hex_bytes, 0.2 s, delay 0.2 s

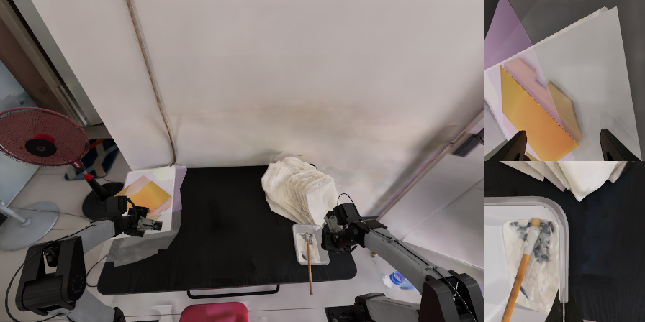R 325 824 326, -24 95 18, 96 26 -6, 3. L -413 843 445, 13 82 55, -15 57 -81, 71. Camera 894, 0 73 69, 100 -1 0

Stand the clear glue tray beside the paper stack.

8067FE8007FE803802FFF807806801800800800373
